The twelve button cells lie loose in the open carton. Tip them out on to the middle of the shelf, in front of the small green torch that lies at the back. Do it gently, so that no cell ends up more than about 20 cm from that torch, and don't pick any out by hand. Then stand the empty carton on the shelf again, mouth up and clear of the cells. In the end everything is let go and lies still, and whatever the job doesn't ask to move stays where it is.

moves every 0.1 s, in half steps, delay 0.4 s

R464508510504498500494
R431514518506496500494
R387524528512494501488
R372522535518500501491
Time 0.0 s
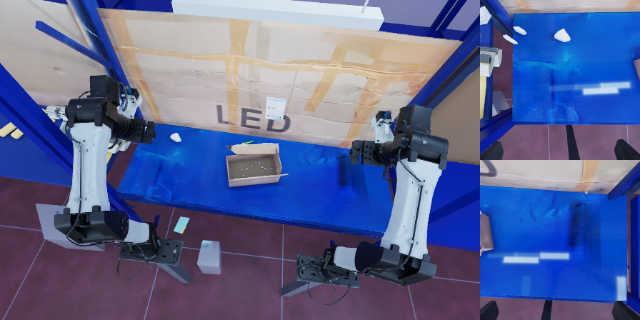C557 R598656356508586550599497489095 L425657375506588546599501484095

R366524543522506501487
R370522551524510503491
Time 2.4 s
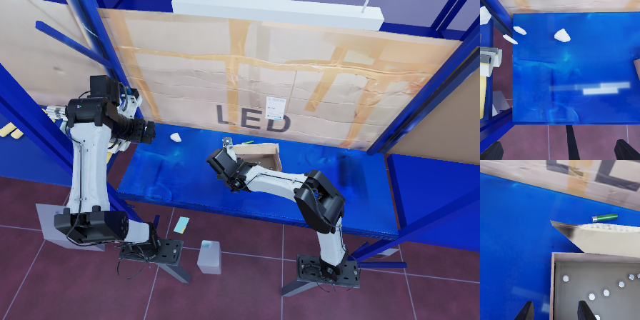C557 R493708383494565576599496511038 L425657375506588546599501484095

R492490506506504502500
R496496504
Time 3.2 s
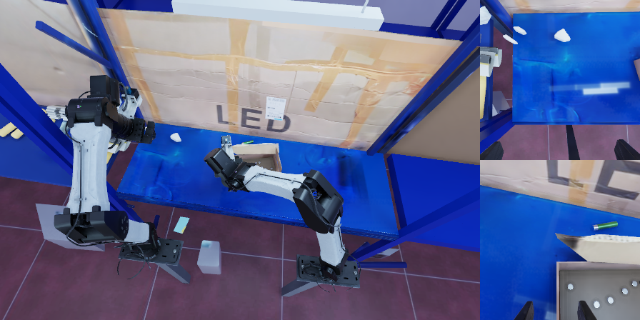C557 R491706385494562579600498509038 L425657375506588546599501484095

R491536551500500502500
R491560559
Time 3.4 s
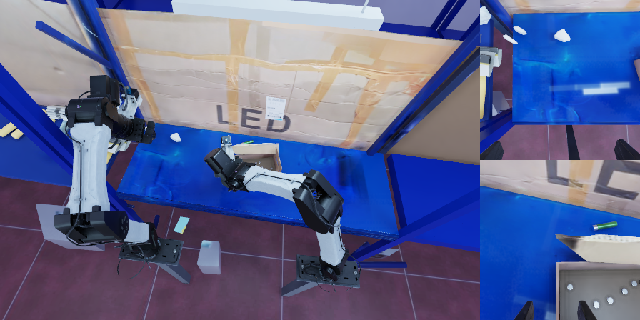C557 R491706385494561579600498509038 L425657375506588546599501484095

R497572556500502502500
R500562536
R493548522500496502500
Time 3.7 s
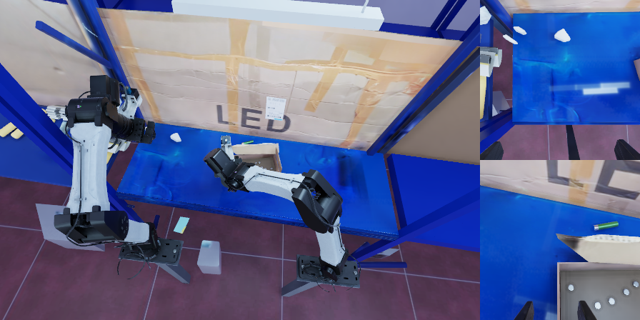C557 R489710387495561579600498508038 L425657376506588546599501484095

R493528512500494502500
R496522506
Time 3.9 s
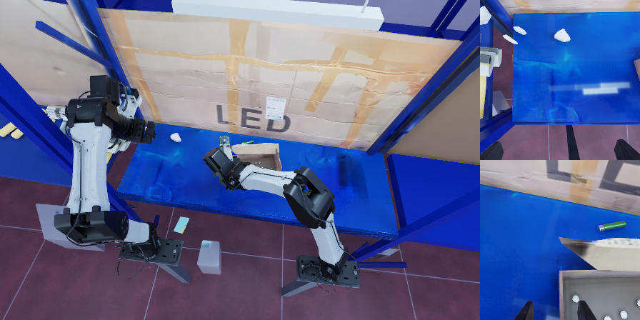C557 R490715391497562579600497507038 L425657376506588546599501484095

R498518502498494500493
R502518500496496500493
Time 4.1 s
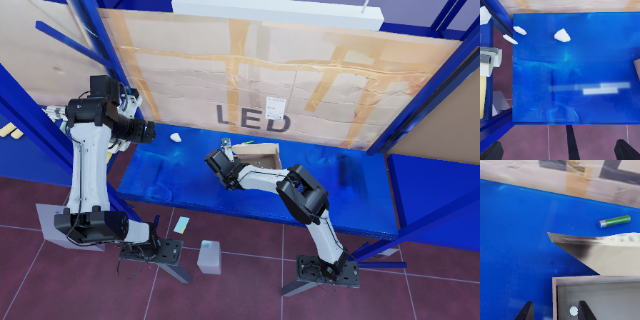C557 R490720393497562579600497506038 L425657376506588546599501484095

R504520498496496498492
R506520496494496496495
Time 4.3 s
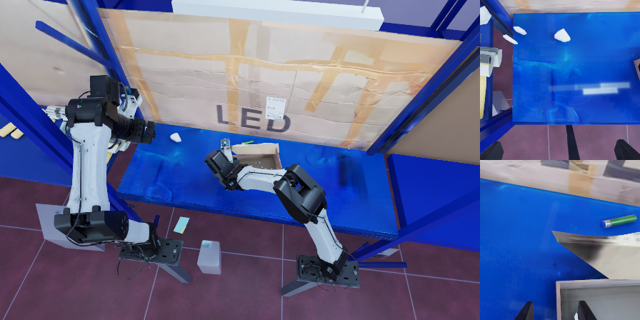C557 R489721394496561579600498506038 L425657376506588546599501484095

R506520496494496496500
R506518496494496496500
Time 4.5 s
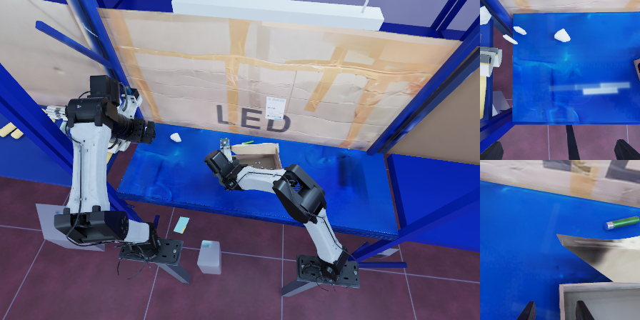C557 R489721394496560580600499506031 L425657376506588546599501484095

R506516496494496496500
R506516496496496496500
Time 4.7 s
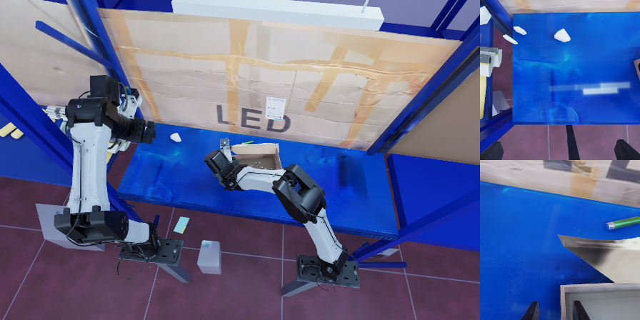C557 R489721394496560580600499506028 L425657376506588546599501484095

R508514498
R508510498
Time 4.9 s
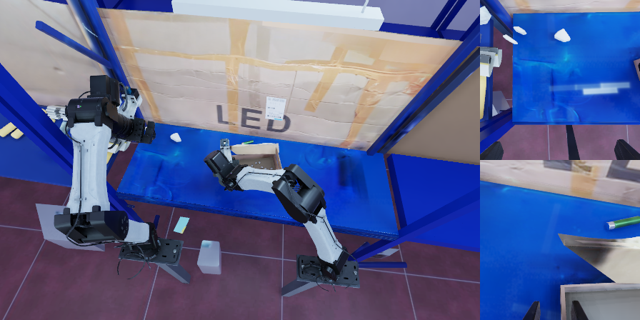C557 R489722394495560580600499507028 L425657376506588546599501484095

R504502500498500500473
R500498500500500500473
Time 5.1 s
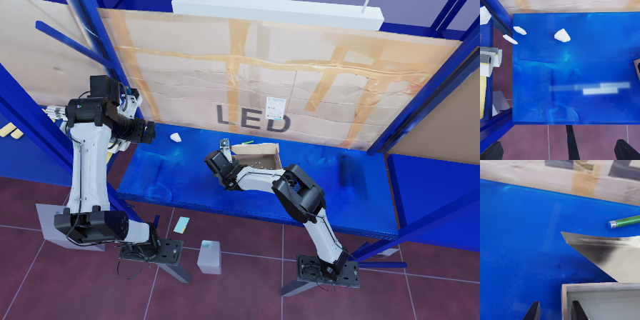C557 R489722394495561579600499507028 L425657376506588546599501484095

R500496500500500500491
R500496500
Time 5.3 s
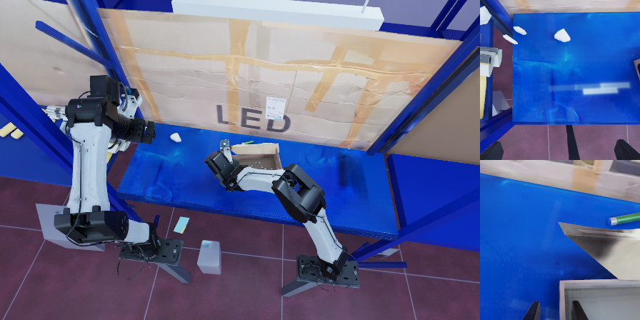C557 R490724393495562578600498508028 L425657376506588546599501484095

R500484498
R500470498
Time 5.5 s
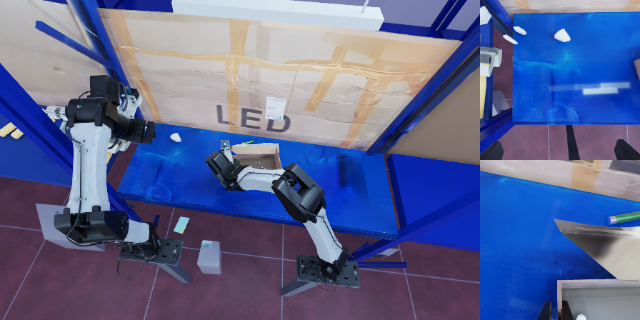C557 R490724394495562578600498508004 L425657376506588546599501484095

R500450500
R500430500
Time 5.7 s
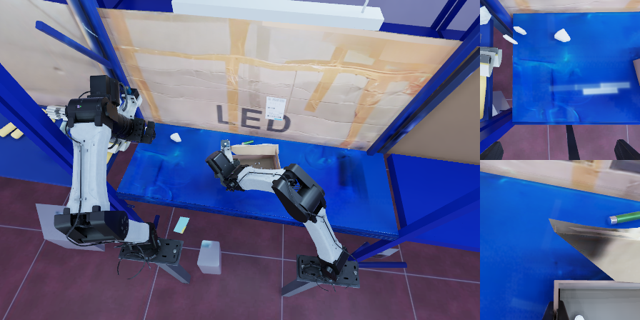C557 R490724394495562578600498508004 L425657376506588546599501484095

R500432500
R502432502
R502432506506500502498
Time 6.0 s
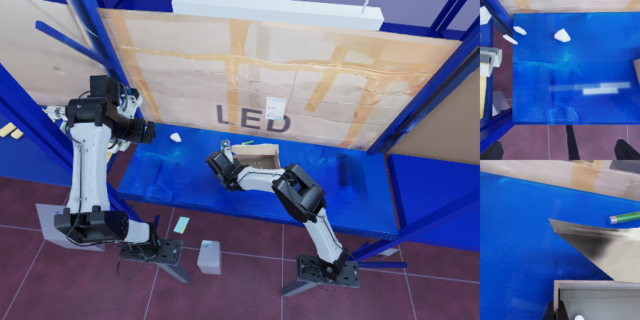C557 R490724393495563577600498508004 L425657376506588546599501484095

R500434506508500502498
R500434506508500504498
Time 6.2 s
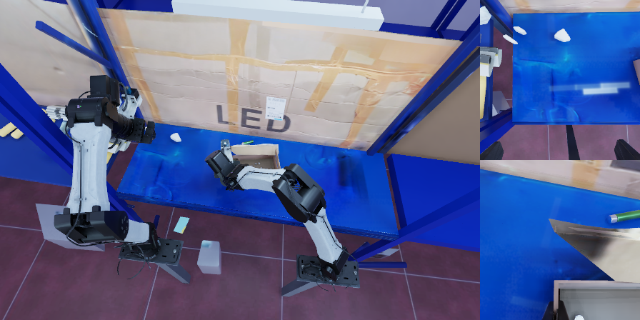C557 R490724393495565576600497508004 L425657376506588546599501484095

R498434508510502503498
R499434510510502503498
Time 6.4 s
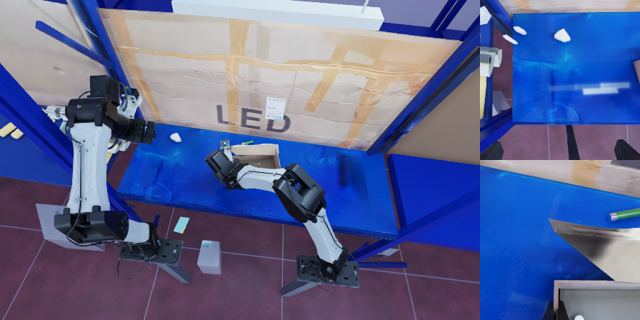C557 R490724392495565576600497509004 L425657376506588546599501484095

R495440514512502505498
R493452516512502505498
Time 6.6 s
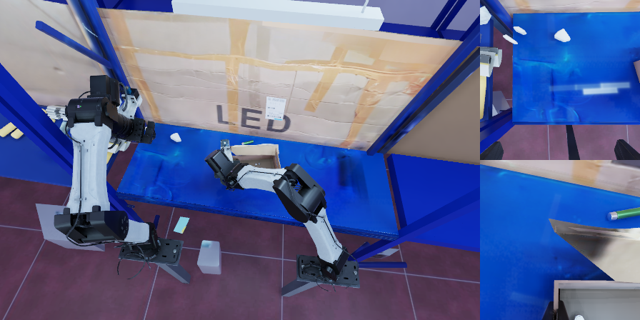C557 R490724392496566575600497509004 L425657376506588546599501484095

R495470514510502503498
R499488510508502500498
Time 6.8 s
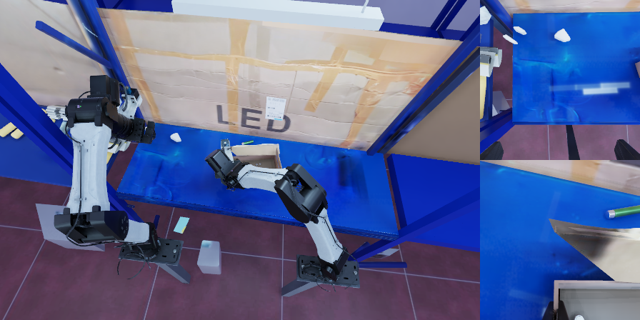C557 R491722391496567574600496509004 L425657376506588546599501484095

R502498508
R500498506
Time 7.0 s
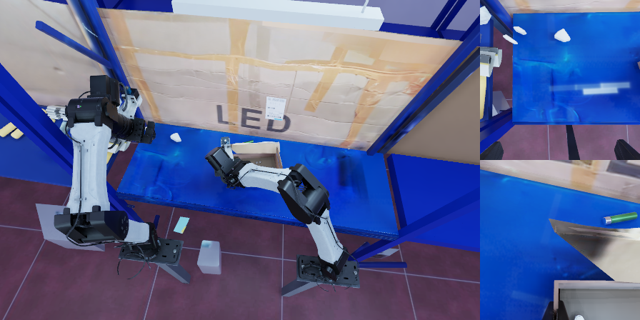C557 R490717392494565576600498509004 L425657376506588546599501484095

R500500504
hold
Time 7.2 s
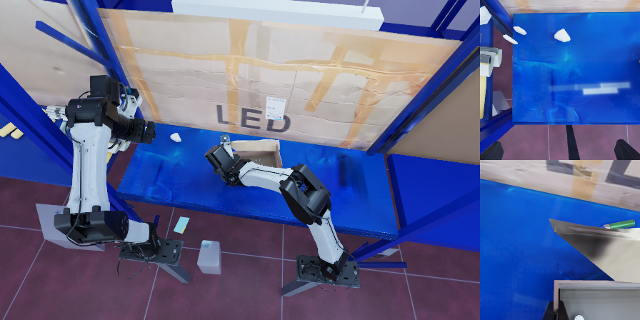C557 R490716393494564577600498509004 L425657376506588546599501484095

R500506500
R500508498
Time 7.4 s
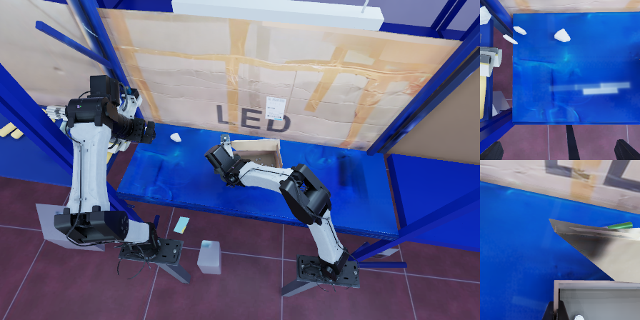C557 R490715393495563578600498509004 L425657376506588546599501484095

R502508498
R502510498
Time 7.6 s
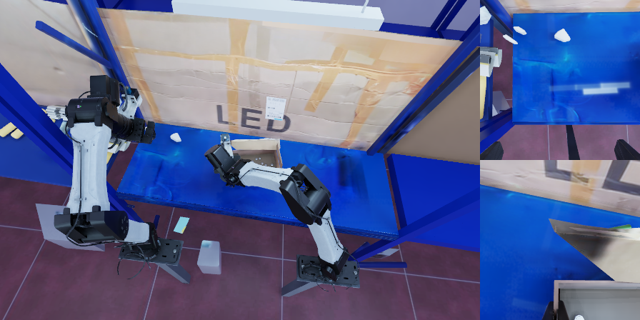C557 R490714394495562578600498508004 L425657376506588546599501484095

R502508498
R502508498
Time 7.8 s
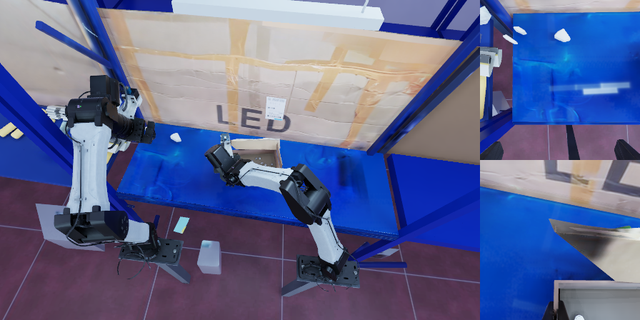C557 R490714394495562579600498508004 L425657376506588546599501484095

R498484500501500512498
R494458502503500526498
R488422503510500544498
R482388505517498557498
R480372503519498567498
R478374499518496571498
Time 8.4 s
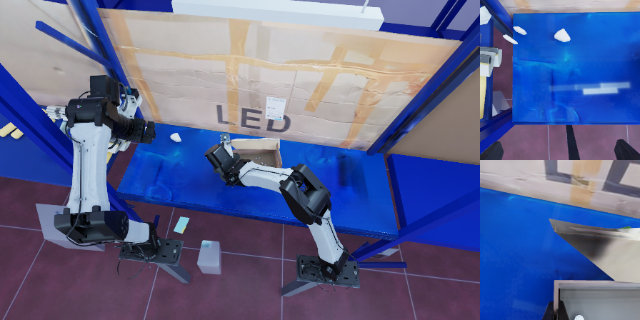C557 R489714394494561579600500508004 L425657376506588546599501484095

R478382497510496574498
R474388497504494578498
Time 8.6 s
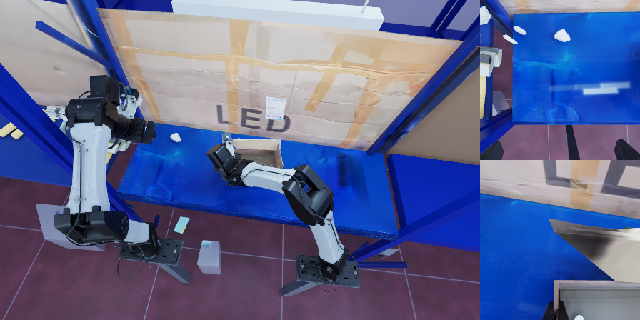C557 R490709394490558581599508507004 L425657376506588546599501484095

R474384501504494580498
R474378499504494582498
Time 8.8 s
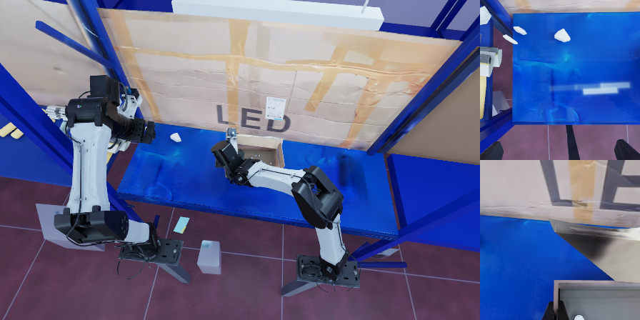C557 R490698394482551584597522507004 L425657376506588546599501484095

R474376499508492584498
R472374497510492586498
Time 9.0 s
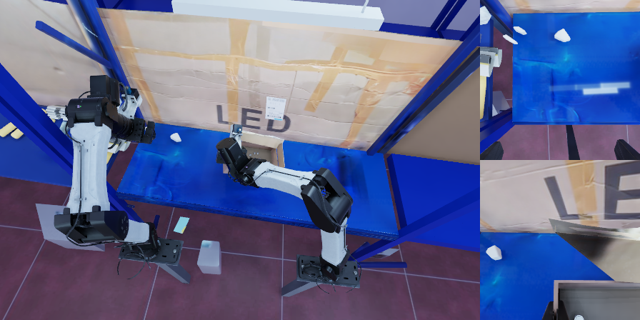C557 R490689395475545585592539506004 L425657376506588546599501484095

R474376497512490587498
R476376497515490589498
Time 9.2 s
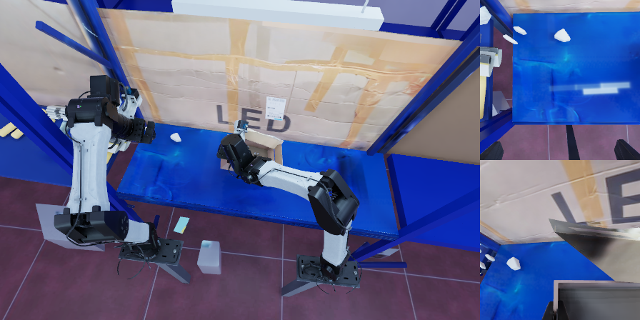C557 R490684395471542586587549505004 L425657376506588546599501484095

R480378495517488591498
R484376493519488591498
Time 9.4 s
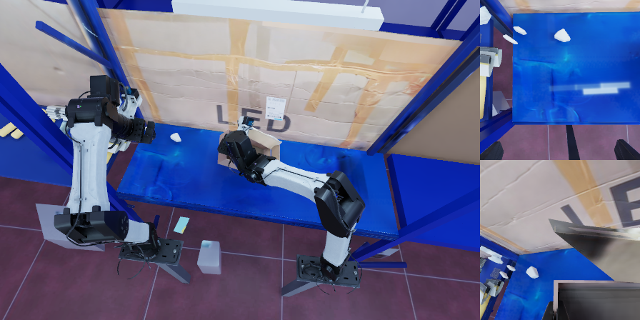C557 R490677396467535587578562505004 L425657376506588546599501484095

R488386491521486591498
R492392490521484589498
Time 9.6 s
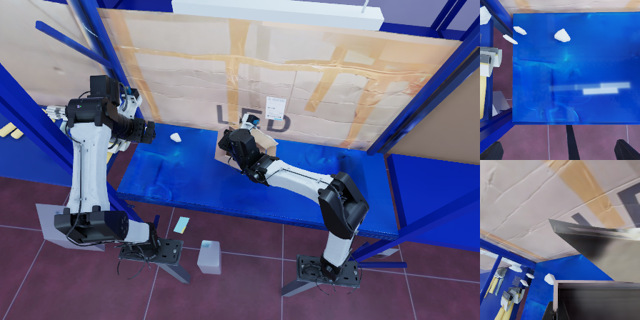C557 R490672396463529588568573505004 L425657376506588546599501484095

R498402492520484585498
R500406496520484583498
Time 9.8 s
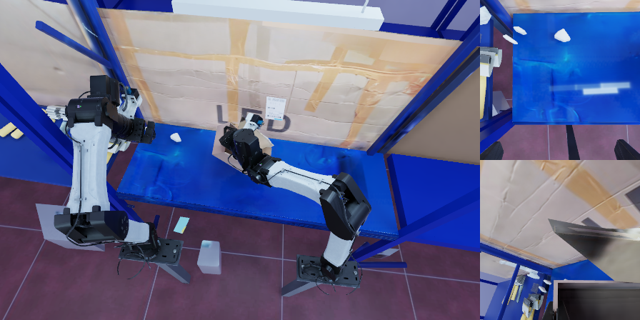C557 R491667397461519590553584505004 L425657376506588546599501484095

R502410500520482579498
R502418502520480577498
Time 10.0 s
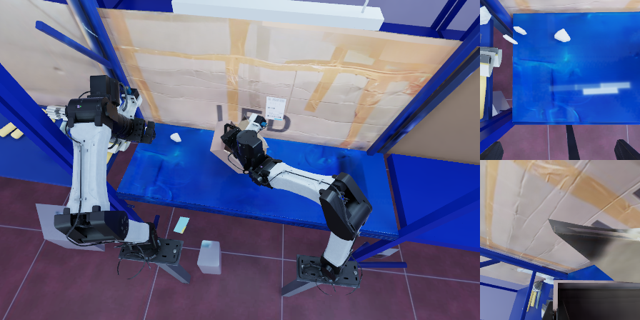C557 R492666397460514591544590506004 L425657376506588546599501484095

R504430506520480573498
R504442508519478567498
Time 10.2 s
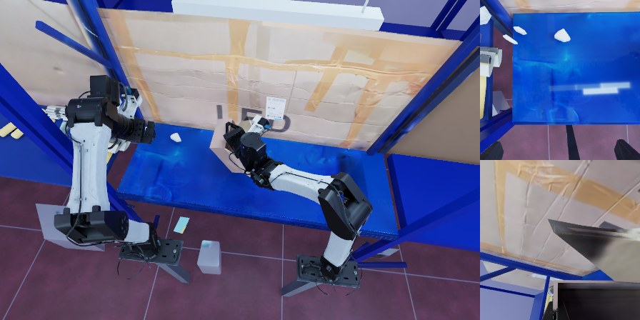C557 R494662398460505592529595508004 L425657376506588546599501484095

R504458508517476561498
R504464508517476559498
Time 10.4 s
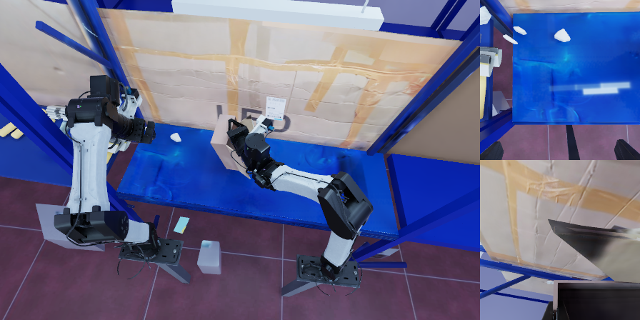C557 R497658400462497592516598510004 L425657376506588546599501484095

R506470508517476555498
R504476508517474553498
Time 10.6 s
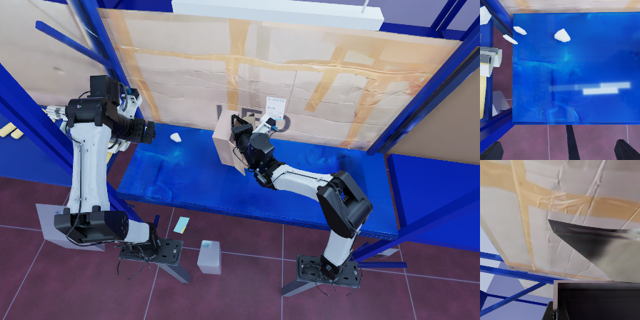C557 R499657401463492593508599512004 L425657376506588546599501484095

R504480508517474551498
R504480506515474549498
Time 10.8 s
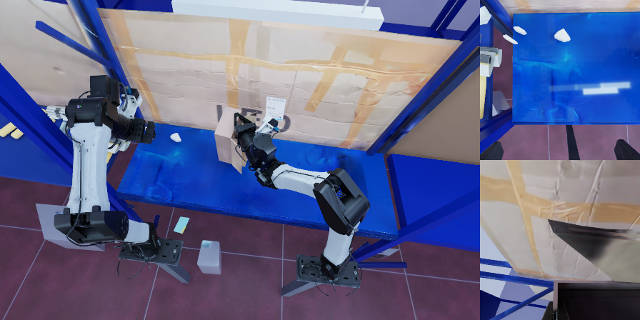C557 R502658404465488593500599512004 L425657376506588546599501484095

R502480504515474549498
R502476502517474549498
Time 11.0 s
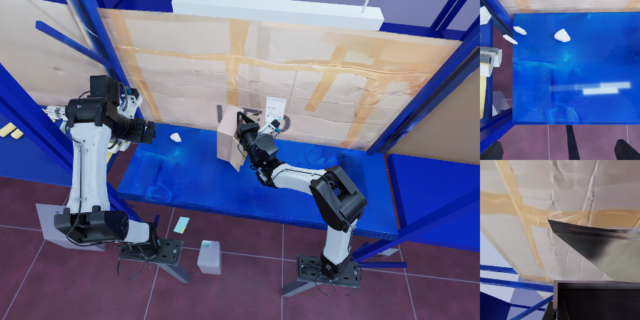C557 R504659406466485593493599513004 L425657376506588546599501484095

R502478502515474549498
R502482502514474547498
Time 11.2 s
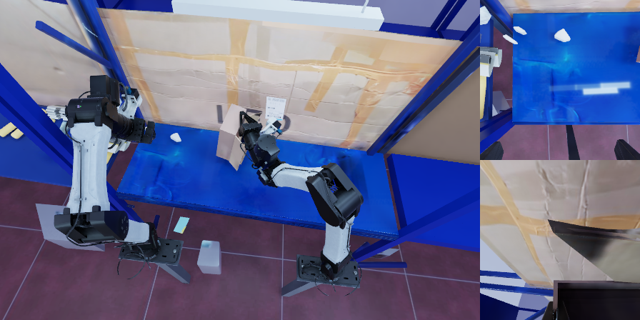C557 R507662409468483593487598513004 L425657376506588546599501484095

R502482502512474547498
R502482502512474547498
